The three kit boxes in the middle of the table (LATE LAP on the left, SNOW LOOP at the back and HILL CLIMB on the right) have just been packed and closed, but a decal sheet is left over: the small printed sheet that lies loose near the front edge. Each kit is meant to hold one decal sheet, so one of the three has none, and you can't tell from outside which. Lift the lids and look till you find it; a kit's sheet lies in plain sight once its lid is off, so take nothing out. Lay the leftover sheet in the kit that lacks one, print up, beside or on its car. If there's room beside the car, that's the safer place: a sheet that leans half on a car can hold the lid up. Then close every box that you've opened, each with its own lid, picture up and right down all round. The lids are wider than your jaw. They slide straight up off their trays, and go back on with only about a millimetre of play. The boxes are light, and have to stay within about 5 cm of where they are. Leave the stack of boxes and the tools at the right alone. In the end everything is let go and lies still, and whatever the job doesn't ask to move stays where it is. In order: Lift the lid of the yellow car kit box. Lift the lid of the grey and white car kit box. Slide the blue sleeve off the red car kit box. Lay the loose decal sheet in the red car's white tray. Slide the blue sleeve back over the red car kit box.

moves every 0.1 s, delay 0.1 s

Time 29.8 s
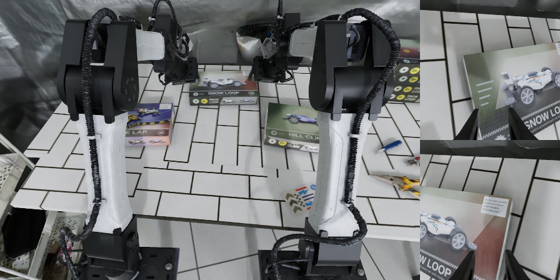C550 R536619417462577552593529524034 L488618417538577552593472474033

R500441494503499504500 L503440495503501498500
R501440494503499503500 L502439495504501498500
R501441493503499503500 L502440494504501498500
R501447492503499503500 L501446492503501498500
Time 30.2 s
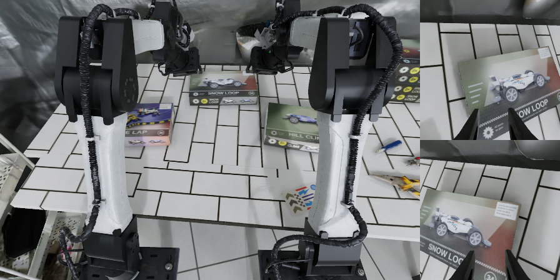C550 R535611418461576552592530525034 L489610417539576552592471473033

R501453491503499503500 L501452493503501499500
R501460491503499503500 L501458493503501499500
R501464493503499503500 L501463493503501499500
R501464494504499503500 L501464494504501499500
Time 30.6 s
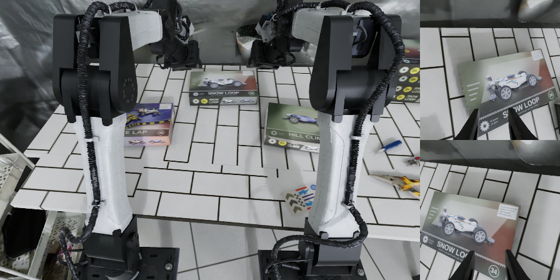C550 R535607417461577551592530525034 L489606416539577551592471473033

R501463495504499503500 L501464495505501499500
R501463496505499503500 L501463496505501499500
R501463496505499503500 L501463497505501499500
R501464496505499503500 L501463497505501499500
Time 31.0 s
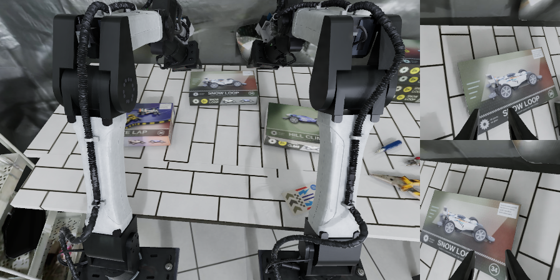C550 R535607417461577551592530525034 L489606416539577550592471474033

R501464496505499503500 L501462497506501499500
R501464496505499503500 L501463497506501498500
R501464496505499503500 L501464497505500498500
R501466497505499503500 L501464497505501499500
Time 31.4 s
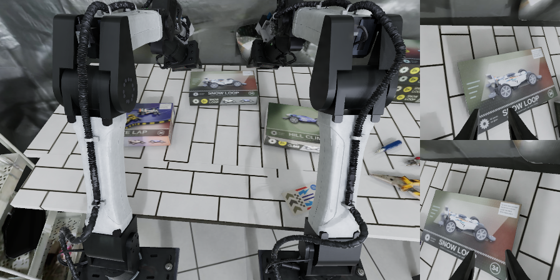C550 R534605416460577551592531525034 L489606416539577550592471474033

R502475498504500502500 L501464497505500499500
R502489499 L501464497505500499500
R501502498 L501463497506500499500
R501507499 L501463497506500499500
